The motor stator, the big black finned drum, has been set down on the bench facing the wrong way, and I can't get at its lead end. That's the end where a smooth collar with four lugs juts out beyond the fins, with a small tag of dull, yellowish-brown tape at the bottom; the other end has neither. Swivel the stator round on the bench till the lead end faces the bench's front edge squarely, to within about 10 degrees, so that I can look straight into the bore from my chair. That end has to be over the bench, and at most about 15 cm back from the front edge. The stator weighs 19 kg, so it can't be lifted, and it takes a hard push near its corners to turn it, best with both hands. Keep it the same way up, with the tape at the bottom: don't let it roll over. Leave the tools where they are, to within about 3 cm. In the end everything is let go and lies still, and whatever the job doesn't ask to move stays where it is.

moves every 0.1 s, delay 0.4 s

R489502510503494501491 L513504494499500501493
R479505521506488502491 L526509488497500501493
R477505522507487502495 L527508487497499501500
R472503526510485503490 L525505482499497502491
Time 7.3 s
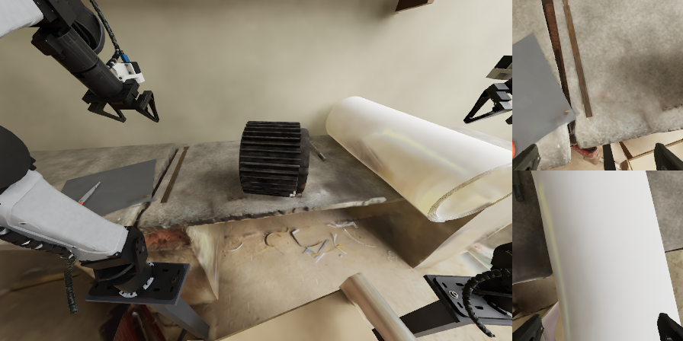C537 R644537346501588548600502494093 L420537354502588547600500497093

R469501528512483503490 L524506479499494503491
R472499524511484503495 L519507480499494503495
R468497524512483503491 L519507479500494504491
R465496524514482504491 L518509476501493505491
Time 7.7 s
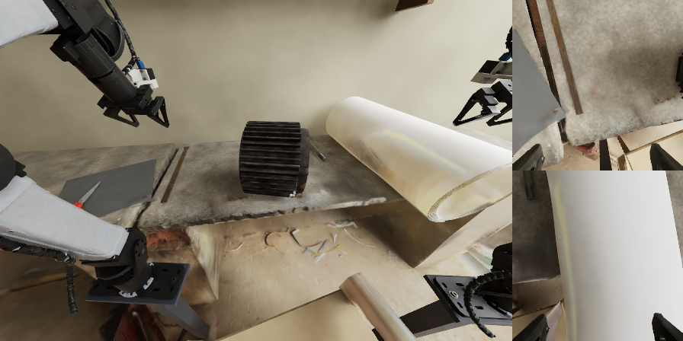C537 R639540349496587549600503502082 L429540352504590544600500492085

R467497520512484503495 L514508479501494504495
R465496518512483504491 L513507476504493504489
R462493518514482504491 L511507474506492505489
R466493515513484504495 L511507477506493504494
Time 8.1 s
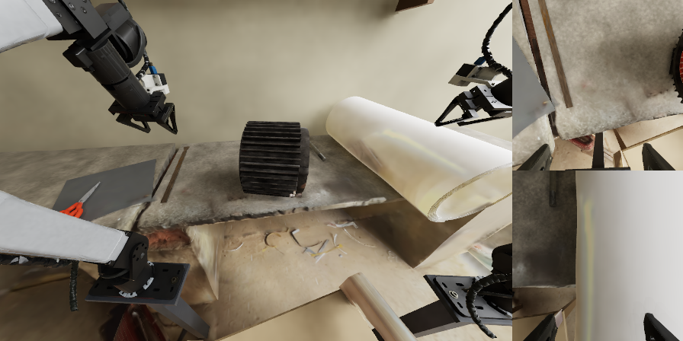C537 R631543356486583554598506517069 L438543346501590543600503492072

R463494514513482504490 L509506477510493503487
R460493514515481505491 L507508476513492503487
R465492511513483504495 L506507480511494502493
R462493510513483505492 L505503489514493500490
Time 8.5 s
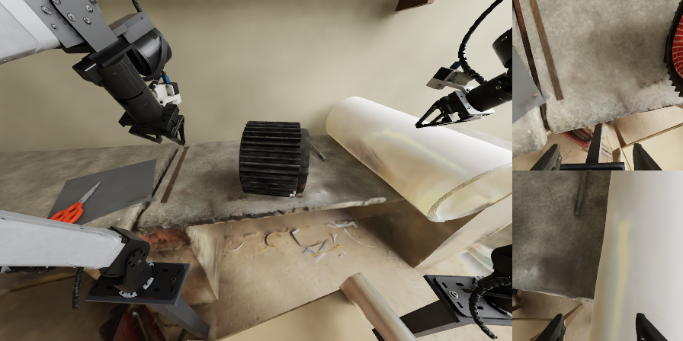C537 R620545360475579556594507532058 L447547337499589545599507489059

R459492511514482506492 L505503496517492498490
R463495509512484506495 L506503497515495499495
R460496507512483507492 L509501500516495497492
R458497508513482508492 L512499504518495495492
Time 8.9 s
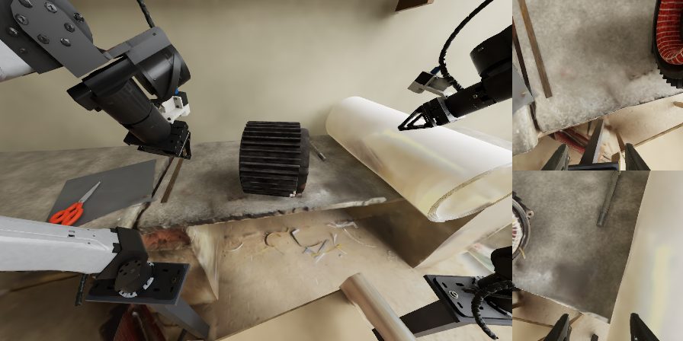C537 R610547363463573557588508547047 L454550329498585552599510487045

R462498507512483507500 L511499504516497496500
R459499506512482507493 L515499505516497495493
R457501506512482508493 L518498507518497493493
R461502505510483508500 L517499506516498494500
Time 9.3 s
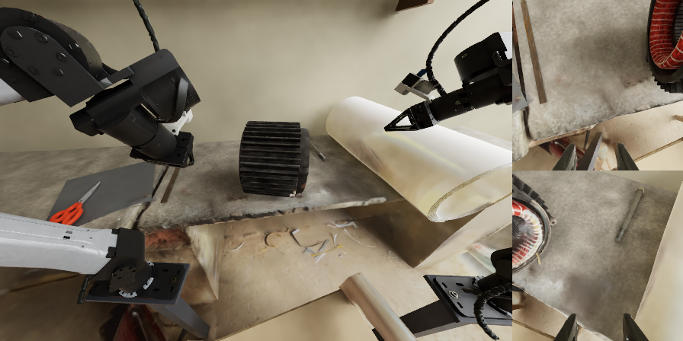C537 R600549365451567557580508560036 L458553326500578562599510488032

R459505502510483509493 L521500506516499494494
R458505501511482510493 L525499508517499493494
R461503499510483509500 L523499507516499494500
R460505497510482510495 L526502507517499494495
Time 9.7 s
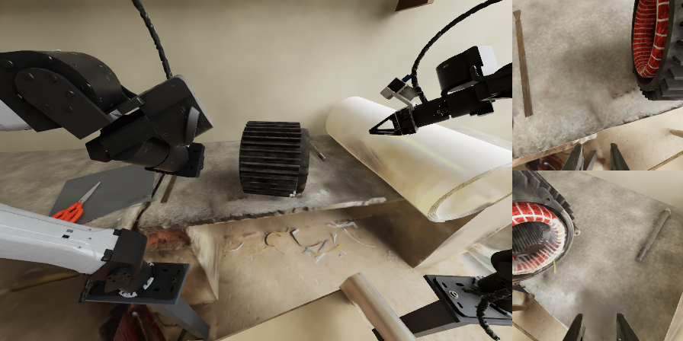C537 R588552365439559553569507572027 L465556325505570572599507485024

R459505495511482511495 L530503509518498494495
R463505494510483510500 L527503508517498494500
R462508490509482511495 L527504510518497494500
R463507488509482512500 L528504510519497493500
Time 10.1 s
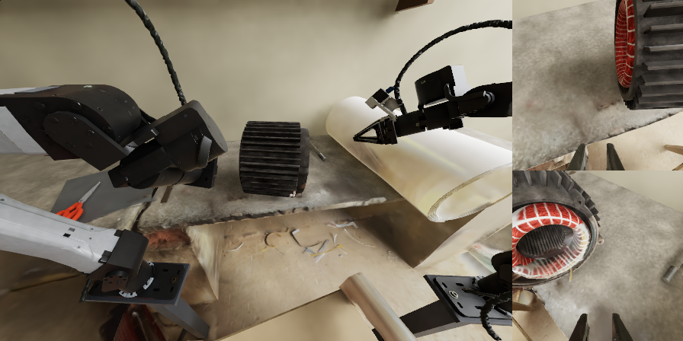C537 R578557365428552546557508581020 L473559326511560579598504483017

R466507487508483511500 L525504510518497495500
R466508482507482511500 L522507508518496496494
R467508479508482512500 L520506507519496495494
R471507478507483511500 L516505505518496495500
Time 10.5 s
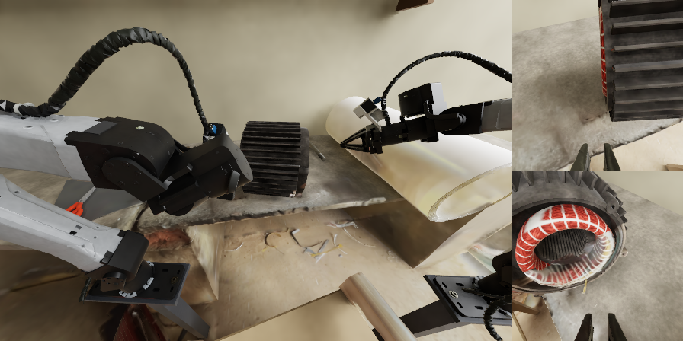C537 R568562362418544536544508589013 L483564327514549586598503483014

R473508473506483511495 L510507504518495495494
R476506472506483512495 L506505502518494494494
R478505471506483511500 L503505501517493495500
R484501480504487509500 L502499501513494496500
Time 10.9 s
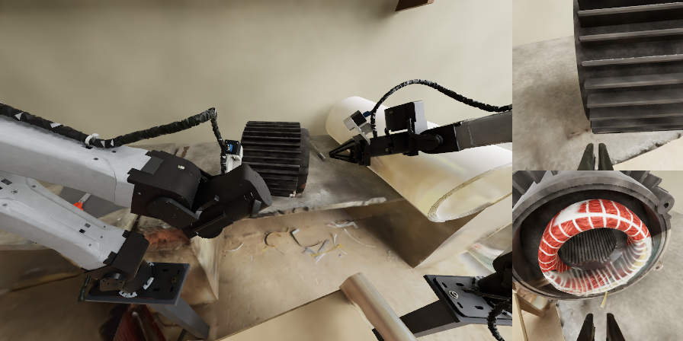C537 R558569356410536524529507596012 L490571329514536592599504484006

R488498482504489508496 L500492502509495496500
R490498482504490507500 L498489502506496496500
R490502480503490506500 L497492501504497499500
R491504481502491505500 L496495501503497501500
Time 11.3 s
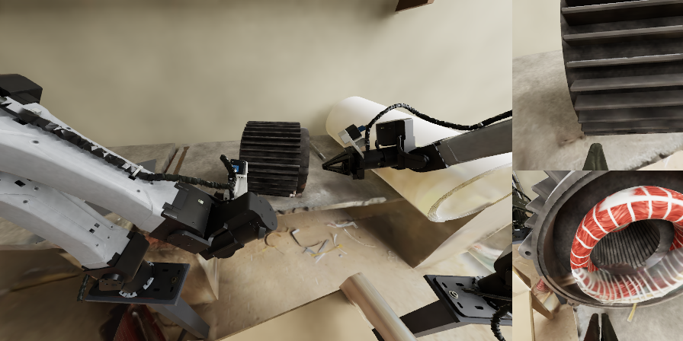C537 R552574348405528512514507599004 L492577329512523597599505486000

R493502484501492505500 L495496501503498502500
R494501486501493504500 L496497500502498502500
R495501487501493504500 L497498500
R495502487500493503500
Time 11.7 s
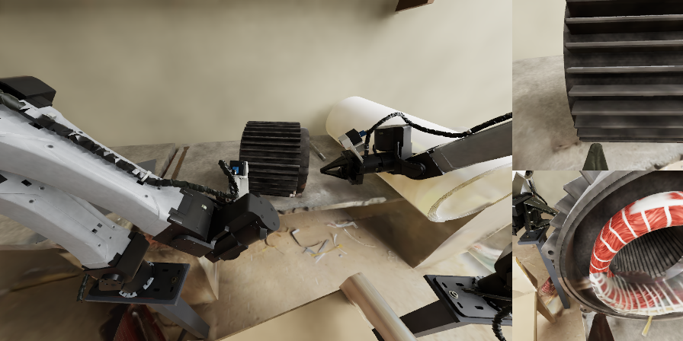C537 R550575344403523505506504600000 L493576329511518598599500489000

R495504486500493503500
R496503488500494503500
R497502490499495502500
R498500493499497502500 L502499500
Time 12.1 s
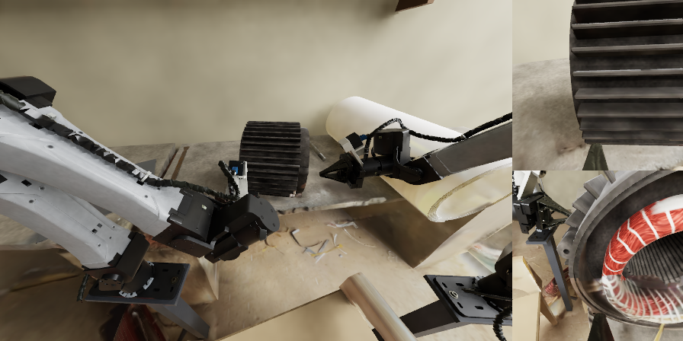C537 R548575341402520501501502600000 L492575330509516598599503490000

R498500494499497501500 L502498500
R498500495499497501500 L502498500
R498501495 L502499500
R498501496
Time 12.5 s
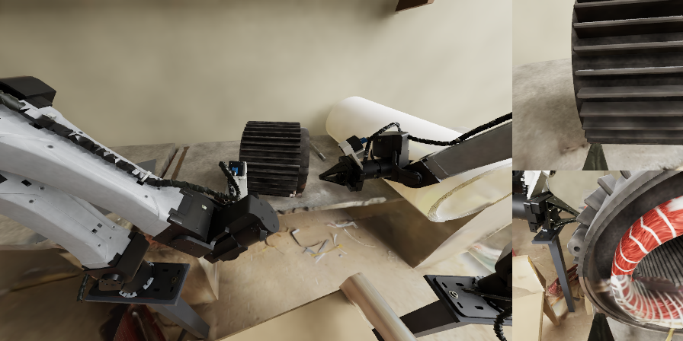C537 R548576339402519498498502600000 L492575330509516598599504491000

R499501497
hold
hold
hold
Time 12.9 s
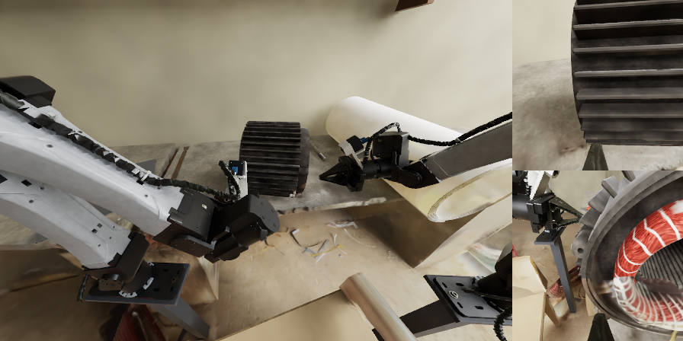C537 R547576338402518496497502600000 L492575330509516598600503491000

hold
R489503501 L502504511500495499500
R479505502 L504507522500491498500
R475504504 L504507520500492499500
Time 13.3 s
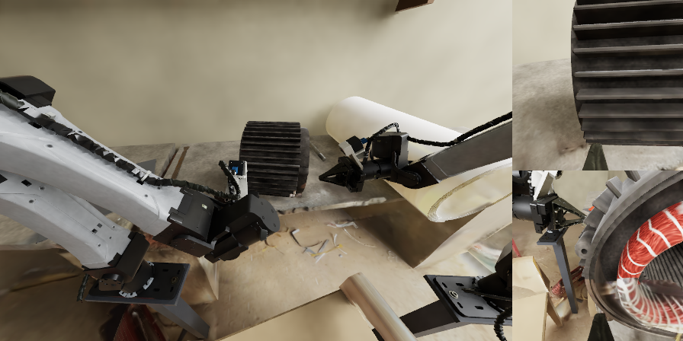C537 R547576338402518495495502600000 L492575330509516598600503491000

R476496510502503501500 L501505513500495499500
R481489515504505502500 L500501506501498499500
R484489515504505502500 L501501507
R488491514504504501500 L500502509502498500500
R490493513503504501500 L499504509
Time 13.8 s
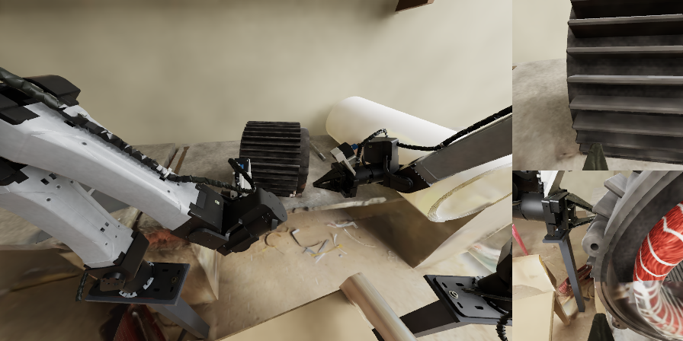C537 R542580335402519491492506599000 L493576334502516599600502497000

R488494506503502501500 L497506508501498502500
R485496499502500501500 L496506509
R487495500 L496506509
R487495500 L496506509
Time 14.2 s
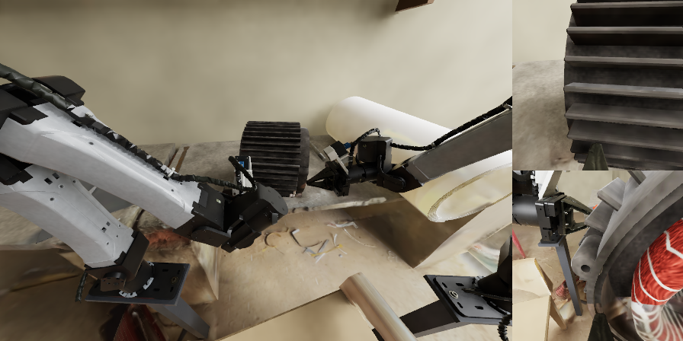C537 R538579336402518492493505600000 L494575335502514599600499499000

R487495500 L496506508
R487495500 L496506508
R487495499 L496506509
R487495499 L496506509
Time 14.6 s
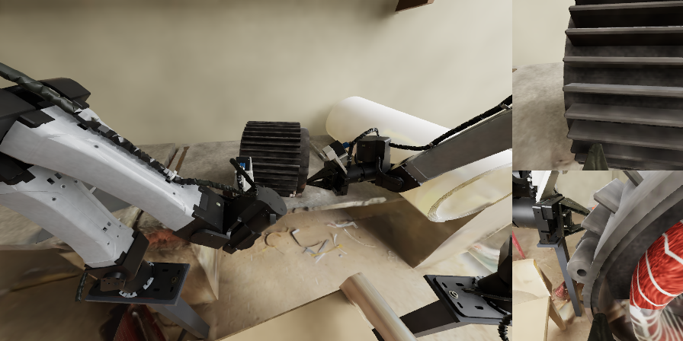C537 R537579336402518492493505600000 L494575335501513599600501499000

R487495499 L496506509
R487495499 L496506509
R487495499 L496506509
R487495499 L496506508
R487495499 L496506508
R487495499 L495506509
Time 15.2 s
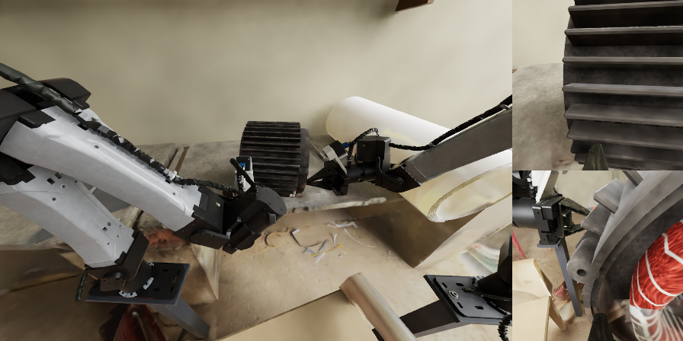C537 R537579336402518492493505600000 L494575335501513599600501498000

R487495499 L496506509
R490498496501498500500 L496504507499498500500
R494502493500497500500 L495501505500498500500
R488503487500496499500 L492502509500496501500
R483504481499494499500 L489503514500494501500
R479505476499492499500 L486504517499493501500
R475506471499491499500 L483505520499491502500
R452504469501503499500 L467503532497502501500
R428502467504515499500 L451501544495512500500
R430502468504513498500 L453501543496510500500
R500500500500500500500 L500500500500500500500
R500500500500500500500 L500500500500500500500
R489497501501497501500 L499503509500496502500
R480490505504497503500 L488504512499496502500
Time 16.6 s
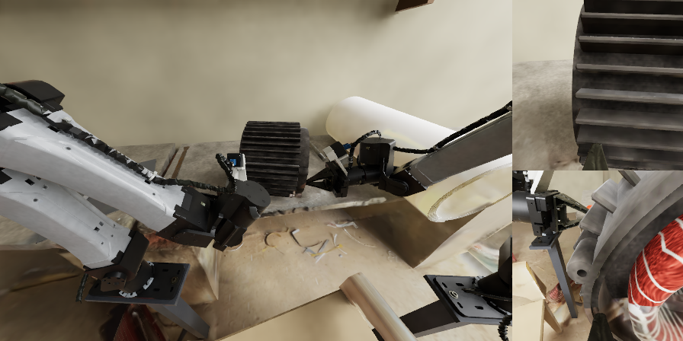C537 R537579336402519502503504600000 L493574336509515598600495492000

R492489504503499503500 L494503504
R497489506503501503500 L495503503
R498490507503501502500 L495503503
R498490507503501502500 L495503503
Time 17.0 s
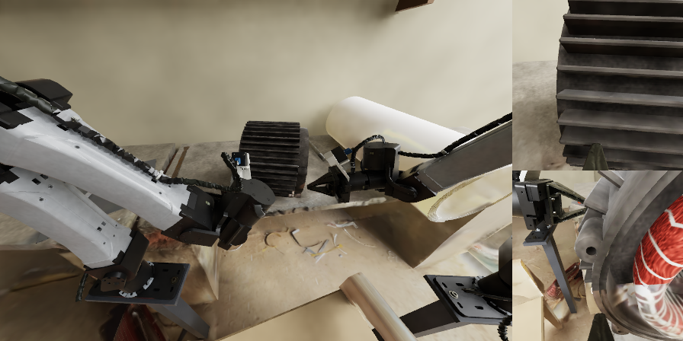C537 R538582334403522504505506600000 L495573336509515598600495492000

R498491506503501502500 L495503503
R499493504 L495503502
R499494504 L495503502
R499494504 L496503502
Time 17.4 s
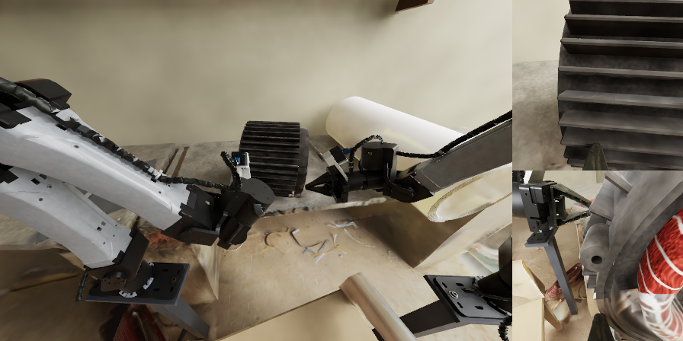C537 R537581334402521503505505600000 L495573336509515598600495491000

R498494503 L496503502
R498494503 L496503502
R499485509504495503500 L496503498
R501477514507489506500 L495503494
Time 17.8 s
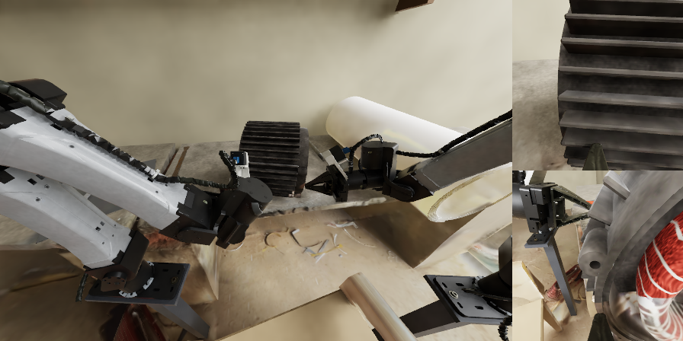C537 R536581334402521503505505600000 L494573336511516598599494490000

R500478512507490506500 L490509494502496505500
R500489503505493503500 L486514493504495508500
R503511489498494498500 L491510493503497506500
R504519488495496496500 L499505493502499503500
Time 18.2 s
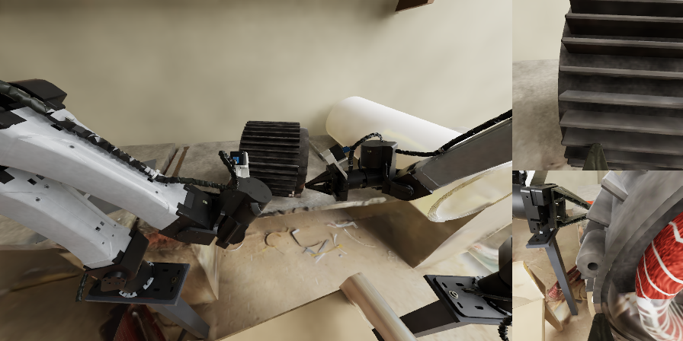C537 R536579335402520502503505600000 L494573336510516598599495491000

R504519489495497496500 L505498494
R503519491495497496500 L507497494
R504519492495498496500 L507497494501502498500
R503516494495499496500 L508497494501502498500
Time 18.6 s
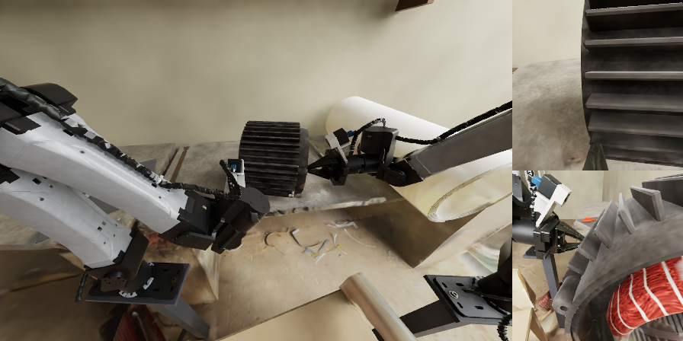C537 R536570341401512499498495600000 L489578336503515599600504496000

R502511495496500497500 L507498495
R501505498 L506498497
L505497498
L504496500
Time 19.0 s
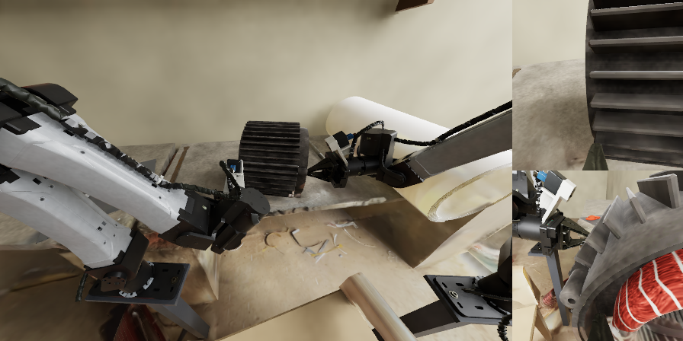C537 R536572339401514496496497600000 L488578336502514599600504497000

L503497500
hold
hold
hold
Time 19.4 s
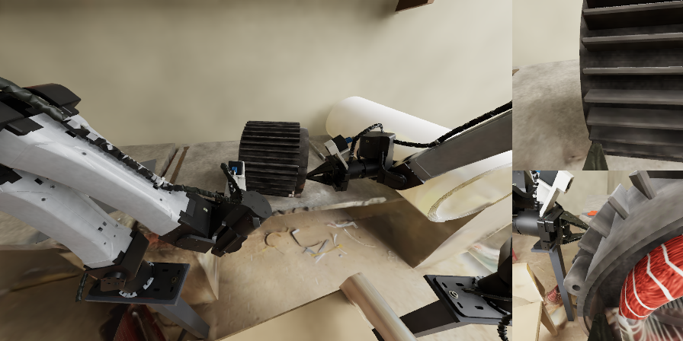C537 R537575338401516496496500600000 L489578335503514599600504496000

R501504499499500499500 L504499500500500499500
R503509498498501497500 L507498500501500498500
R500509499498501497500 L507498502
R495506501 L504499504501499499500
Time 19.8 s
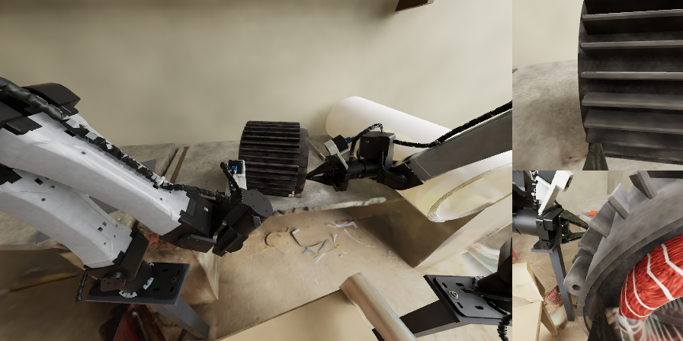C537 R537575338401516496496500600000 L490577335504514599600503496000

R492502503 L502498506501498500500
R492500504 L502498507502498500500
R491498503501500500500 L499499508501497501500
R489497500501499500500 L495500509501497501500
R484499495501497500500 L491500512500496501500
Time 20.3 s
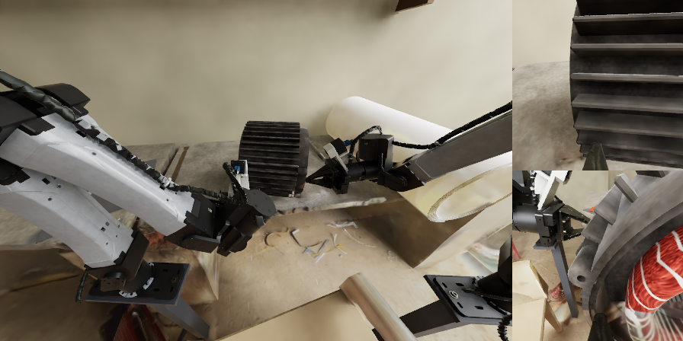C537 R537577336402518495495503600000 L492577335504513599600501496000

R480499490500495500500 L489501515500494501500
R476500485500494500500 L486501518500493501500
R473501481500493500500 L483502521500491501500
R438500482501511500500 L467499537498503499500
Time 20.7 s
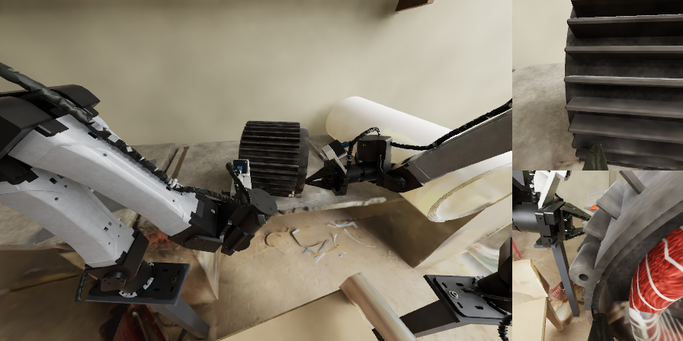C537 R536578336402519494495503600000 L493577336503512599600501497000

R404499483502529500500 L451496553496515498500
R406499484502528500500 L453496551497513499500
R500500500500500500500 L500500500500500500500
R500500500500500500500 L500500500500500500500
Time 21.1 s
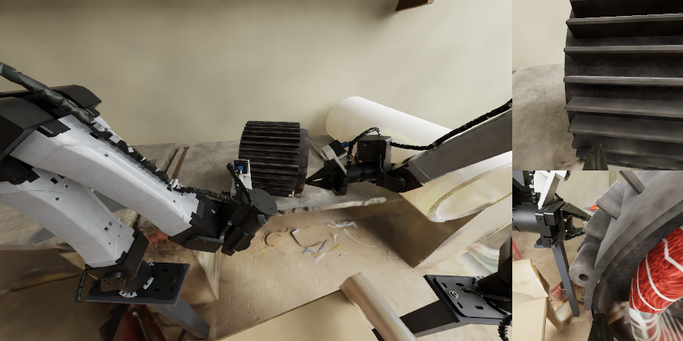C537 R536578336402519495495504600000 L493577336504512599600501496000

R515500501499496500500 L511501502
R513499501499496500500 L491501510499497500500
R506494500 L495499504
R502492499502498502500 L497499501
